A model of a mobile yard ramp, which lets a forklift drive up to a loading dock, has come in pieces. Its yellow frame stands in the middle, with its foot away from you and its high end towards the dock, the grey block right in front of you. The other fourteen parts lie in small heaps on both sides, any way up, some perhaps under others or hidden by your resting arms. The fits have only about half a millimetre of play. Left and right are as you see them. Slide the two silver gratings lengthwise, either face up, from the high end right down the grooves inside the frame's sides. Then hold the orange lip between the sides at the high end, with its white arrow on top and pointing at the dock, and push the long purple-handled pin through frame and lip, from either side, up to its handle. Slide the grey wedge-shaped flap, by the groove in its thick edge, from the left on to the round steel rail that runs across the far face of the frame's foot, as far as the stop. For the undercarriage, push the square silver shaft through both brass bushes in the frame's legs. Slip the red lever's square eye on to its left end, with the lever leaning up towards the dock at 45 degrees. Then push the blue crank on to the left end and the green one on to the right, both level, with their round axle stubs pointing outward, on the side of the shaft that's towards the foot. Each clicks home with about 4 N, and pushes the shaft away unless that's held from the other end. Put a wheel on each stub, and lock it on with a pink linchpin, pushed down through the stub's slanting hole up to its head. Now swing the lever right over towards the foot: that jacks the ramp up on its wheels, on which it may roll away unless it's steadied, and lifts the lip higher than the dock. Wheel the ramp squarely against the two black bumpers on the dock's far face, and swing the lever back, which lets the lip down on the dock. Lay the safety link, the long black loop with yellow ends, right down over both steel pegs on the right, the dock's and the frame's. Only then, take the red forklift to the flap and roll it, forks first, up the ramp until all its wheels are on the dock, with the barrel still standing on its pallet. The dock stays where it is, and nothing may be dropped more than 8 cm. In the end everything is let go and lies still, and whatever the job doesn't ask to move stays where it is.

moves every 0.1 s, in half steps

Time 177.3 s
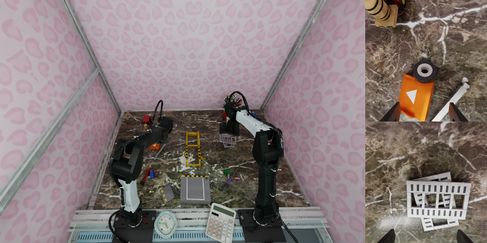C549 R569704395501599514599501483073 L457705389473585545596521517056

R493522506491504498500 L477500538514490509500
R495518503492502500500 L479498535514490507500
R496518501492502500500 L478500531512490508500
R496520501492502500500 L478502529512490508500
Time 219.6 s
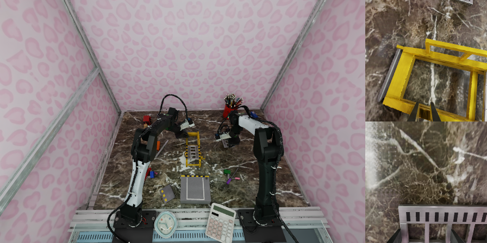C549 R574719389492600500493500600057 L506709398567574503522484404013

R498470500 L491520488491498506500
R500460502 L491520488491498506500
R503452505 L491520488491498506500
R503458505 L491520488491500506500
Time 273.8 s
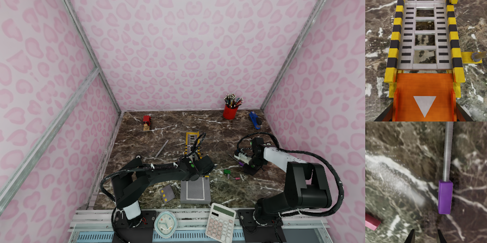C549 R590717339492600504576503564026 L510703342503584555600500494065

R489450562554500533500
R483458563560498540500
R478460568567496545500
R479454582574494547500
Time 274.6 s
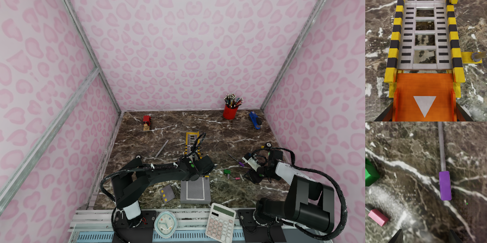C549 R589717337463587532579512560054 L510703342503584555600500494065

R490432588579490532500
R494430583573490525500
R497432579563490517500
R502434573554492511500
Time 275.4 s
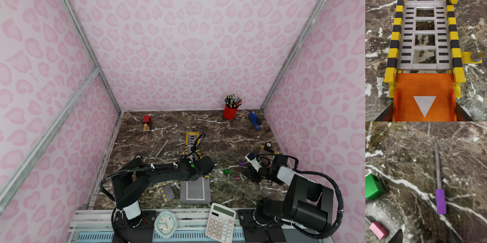C549 R588715341452574547577510563055 L510703342503584555600500494065

R506450556538494504500
R504454548533496501500
R505460542527496500500
R505468534520496500500
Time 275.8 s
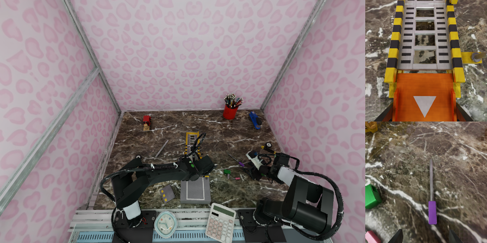C549 R588710346451568554576503565055 L510703342503584555600500494065

R503480522513498501500
R500494508
hold
R499506496
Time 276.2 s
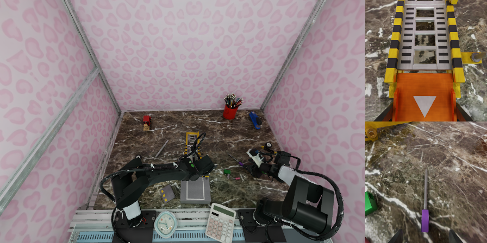C549 R588708348450565558575499566055 L510703342503584555600500494065

R499508494
R501508494
R501508494
R499506494
R499506494
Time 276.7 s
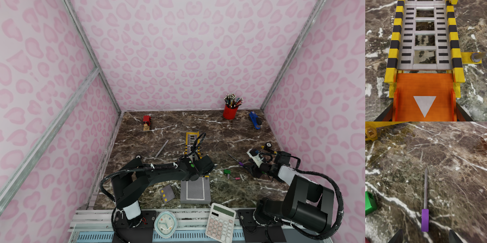C549 R588708348450565557576500565055 L510703342503584555600500494065

R499504496
R499504494
R499504496
R497510495496500499480
R495518497495500497480
R493524497495500495488
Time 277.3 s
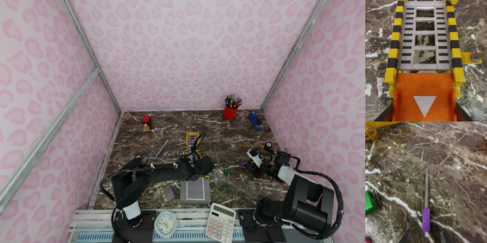C549 R588709348450565557575501566035 L510703342503584555600500494065

R496528499494502493500
R497528505497502495500
R500528510499502494500
R501526512
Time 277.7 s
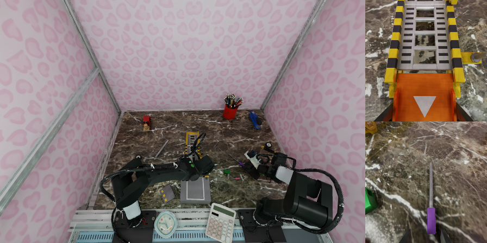C549 R586713347450567554575503566035 L510703342503584555600500494065

R501524514503502493500
R501520516503504493500
R501518514503504495500
R503514514503504495500
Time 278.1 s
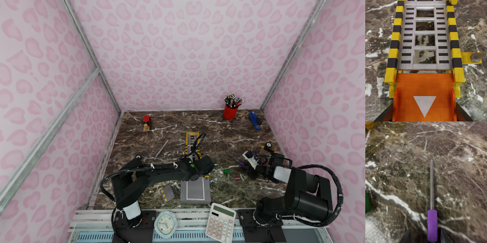C549 R586717348450567554575503566035 L510703342503584555600500494065

R505512513503502495500
R505508511503502495500
R502508510
R502504508
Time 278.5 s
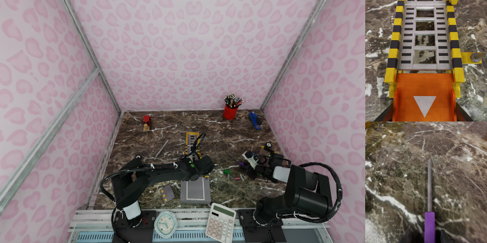C549 R586717349450567555575502566035 L510703342503584555600500494065

R503504505
R503504503
R503504503
R502504502
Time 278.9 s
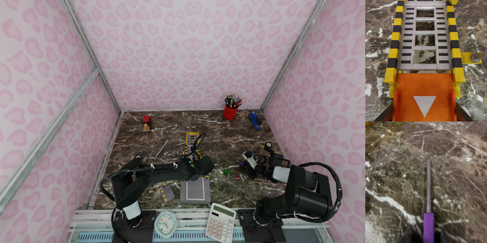C549 R586718349451567556576501565035 L510703342503584555600500494065

R502504502
R502502502500500498465
R500502502500500498465
R500502500500500498485
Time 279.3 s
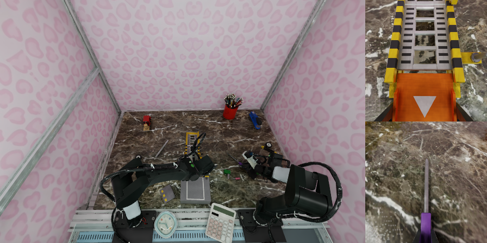C549 R586718350452567556576500565011 L510703342503584555600500494065

R500502498498500500490
R500502498498500500490
R500502498498500500490
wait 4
R500494498
R500490498
R500480498
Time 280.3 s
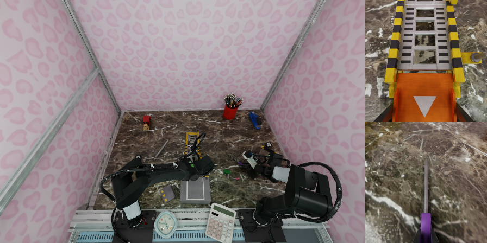C549 R586718350452568556576500565011 L510703342503584555600500494065

R500470498
R502462502
R502454508
R503460514506500499490
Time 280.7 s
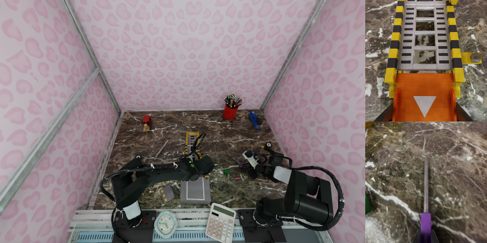C549 R586715348452570554576503565011 L510703342503584555600500494065

R503468514508500500490
R501476512506498501490
R501478514508498500490
R503476516510498500490
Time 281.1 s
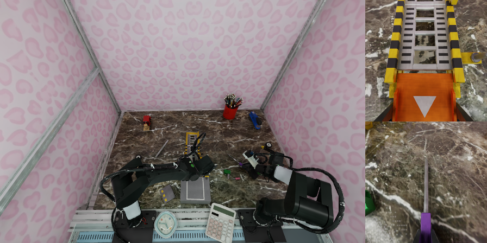C549 R585715347452570553576504565012 L510703342503584555600500494065

R504476518512498497490
R504476518510498500490
R501482514508498500490
R499490506
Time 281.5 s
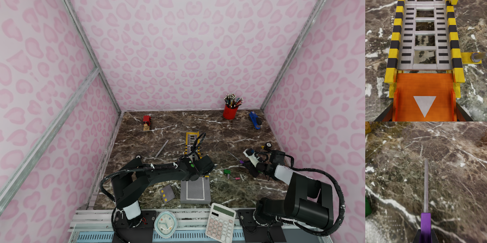C549 R586712350453569555576500565012 L510703342503584555600500494065

R496496501
R496498499
R496498499
hold
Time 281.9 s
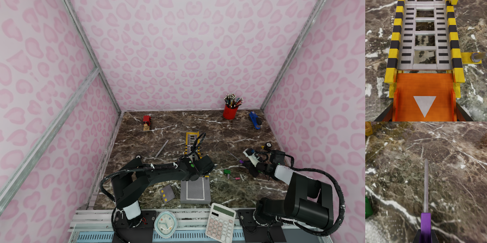C549 R586712350452568555576501565012 L510703342503584555600500494065

hold
hold
hold
hold
R491484498500494500490
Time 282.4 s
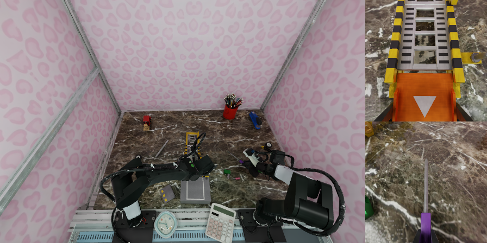C549 R586711350451568555576501566012 L510703342503584555600500494065

R483468498500488500490
R469444497500478500490
R454430498498468502490
R441432490495458503490
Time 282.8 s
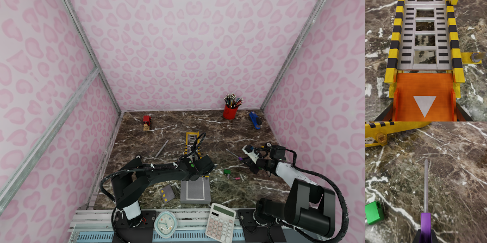C549 R582702351446567552568497574012 L510703342503584555600500494065

R432440480491452506490
R427460473489450506490
R426476471487448505490
R428500469487448505490
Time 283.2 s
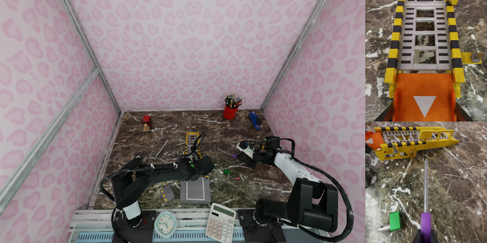C549 R571694351434566536546498589011 L510703342503584555600500494065

R430510472489448505490
R433528476491450504490
R437536481493454504490
R454532485495466503490
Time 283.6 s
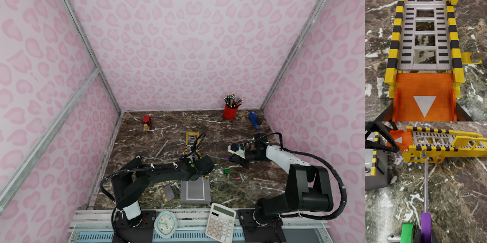C549 R560698348427566515522502598011 L510703342503584555600500494065

R463528490497474503490
R470524494498482502490
R469524499498484502490
R473522498498488502490
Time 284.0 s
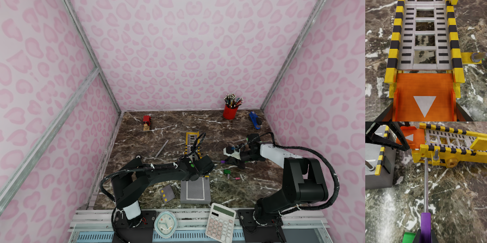C549 R556702347425566508512502599011 L510703342503584555600500494065

R479520498498492502490
R481516498497494503490
R482518494494496501490
R482522492492496502490
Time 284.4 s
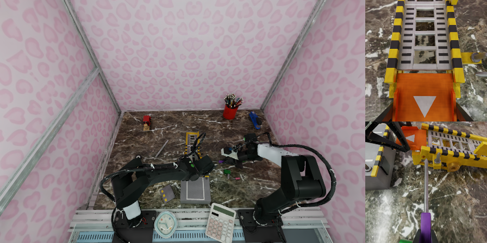C549 R553703348425565507508498600011 L510703342503584555600500494065

R481522490492498502490
R485522489490500500490
R489520486488500501490
R495520485486502501490
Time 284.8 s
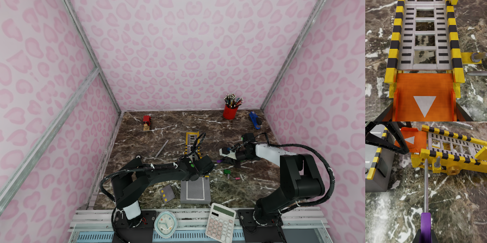C549 R551704349424565507507497600012 L510703342503584555600500494065

R498520482486502501490
R498518482486502501490
R498516482486502501490
R499514484488500501490
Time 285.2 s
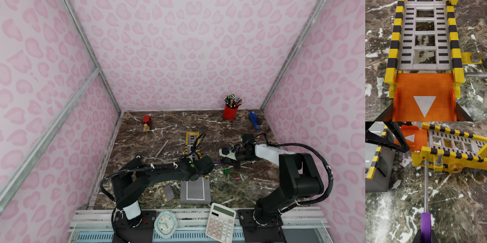C549 R551705348424565506507499600012 L510703342503584555600500494065

R497508488492500500490
R498504490
R499502494
hold
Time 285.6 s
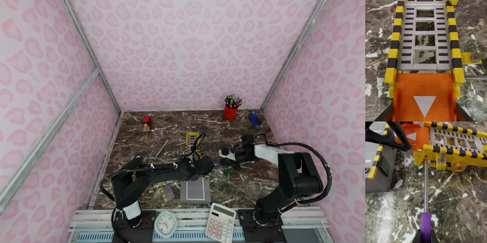C549 R551706347424565504507502600012 L510703342503584555600500494065

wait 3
R500498500
R500496500
R498494500500498500490
R498492500
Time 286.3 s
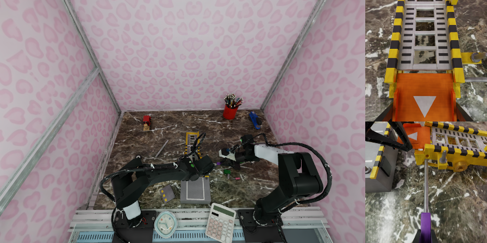C549 R551706347424565503507503600011 L510703342503584555600500494065

R498492502
R499492506
R500492508
R500492508
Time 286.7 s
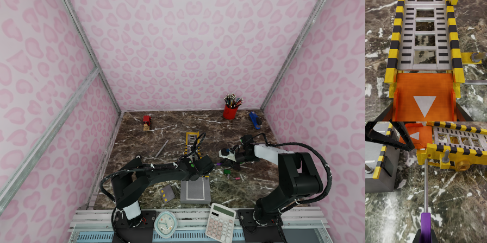C549 R551706346424565502507505600011 L510703342503584555600500494065

R498492511
R498492511
R500492510
R499494506
R500496502
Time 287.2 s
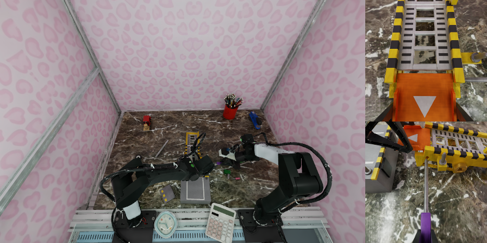C549 R551705347424565503507503600011 L510703342503584555600500494065

R500498500
hold
R500498502
R499498504
R499498504
R497500503
R494500501
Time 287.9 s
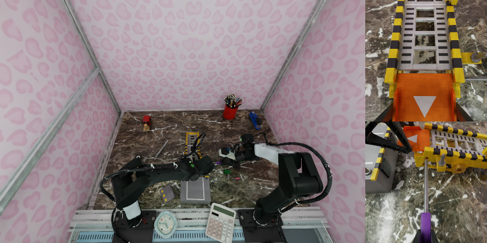C549 R550705347424565503506502600011 L510703342503584555600500494065

R494502499
R494502501
R494502501
R494502501
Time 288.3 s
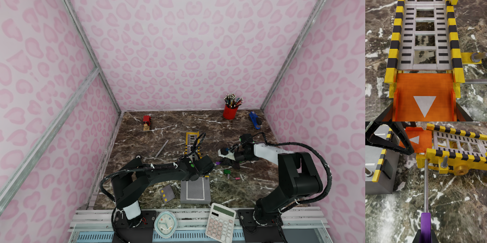C549 R550705347424565502505503600011 L510703342503584555600500494065

R494502501
R494502501
R492502502
R492504502
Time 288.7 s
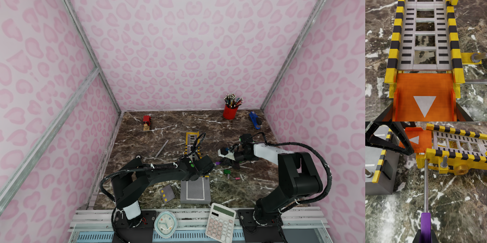C549 R549705347424565502506504600011 L509703342503584555600500494065

R492506502
R494506501
R494508501
R494510501
R494512501
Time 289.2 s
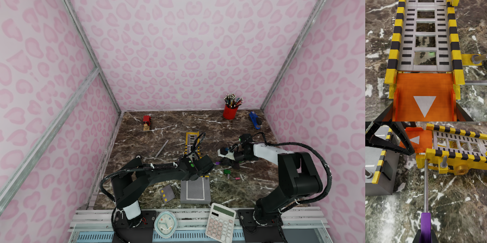C549 R549705347424565502506504600011 L509703342503584555600500495065

R494512501
R494514501
R492512502
R492512500
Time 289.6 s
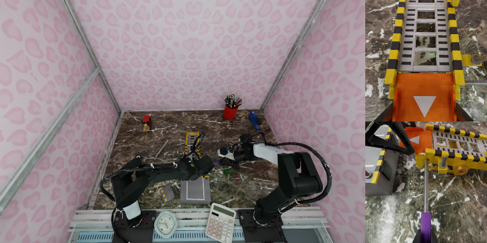C549 R549705347424565502506503600011 L509703342503584555600500495065

R490512500
R490510500
R490508500
R493506495
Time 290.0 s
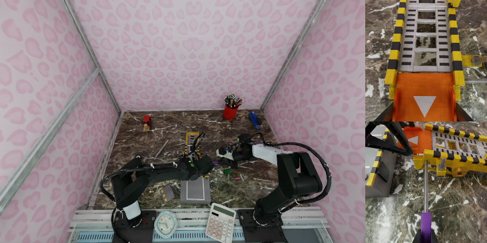C549 R548706348425565503506502600011 L509703342503583555600500495065

R493506495
R491506496
R489506496
R487506495
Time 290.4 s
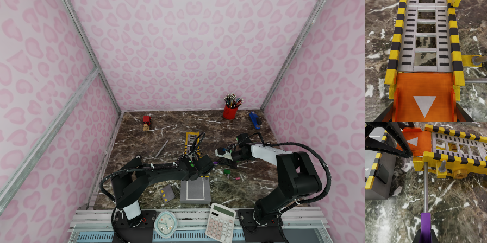C549 R546706348425566503506501600011 L509703342503583555600500495065

R489506494
R489504494
R491504496
R493504495
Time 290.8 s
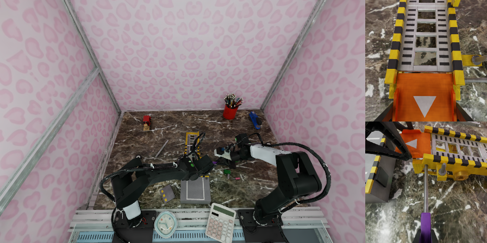C549 R545706348425566503507503600011 L509703342503584555600500495065

R495504497
R497504497
R497504497
R497504497
R497504497
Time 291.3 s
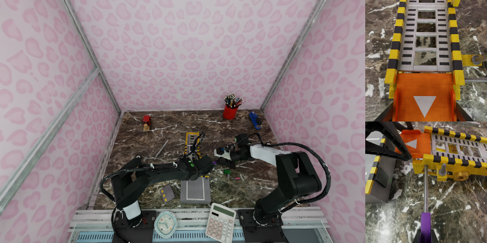C549 R545706348424565503507503600011 L509703342503584555600500495065

R497504497
R497504497
R499502496
R499502496
